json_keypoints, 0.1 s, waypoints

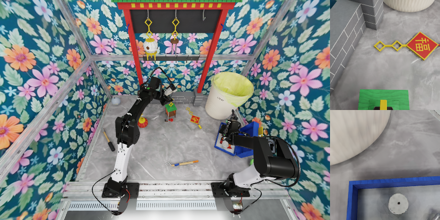R 374 -410 37, 64 -39 -66, -52 -85 1, 27. L 519 12 201, 27 -74 -61, -94 -33 -1, 5. Camera -46 62 799, 62 0 -78, 0 -100 0
{"right": {"points": [297.4, -363.0, 116.1, 386.4, -390.0, 36.7, 361.8, -430.5, 37.1]}, "left": {"points": [486.6, 100.9, 274.6, 507.5, 7.6, 201.0, 530.9, 15.9, 201.3]}}

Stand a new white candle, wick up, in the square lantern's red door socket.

{"right": {"points": [308.9, -368.4, 120.6, 399.7, -396.9, 43.6, 373.7, -438.0, 43.5]}, "left": {"points": [486.6, 100.3, 274.9, 508.9, 9.3, 199.3, 527.7, 16.1, 199.4]}}
